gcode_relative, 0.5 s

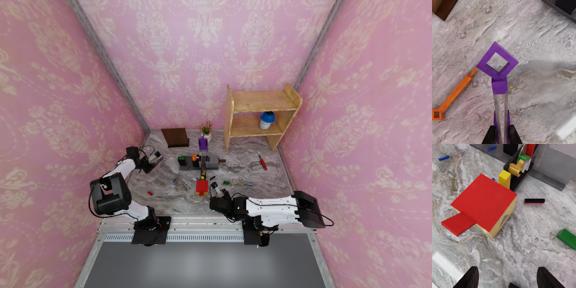R 133 -55 109, 60 40 -69, 56 -83 2, 56. L 343 377 80, 46 -18 -87, -70 -68 -23, 13. Camera -111 -54 898, 62 0 -79, 0 -100 0

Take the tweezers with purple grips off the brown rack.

T1 G91 G1 X-44.2 Y-4.9 Z-28.9 A0.4 B-1.6 C-10.4 S62.9
T2 G91 G1 X-29.0 Y24.2 Z-11.8 A5.2 B8.7 C-8.2 S0.0
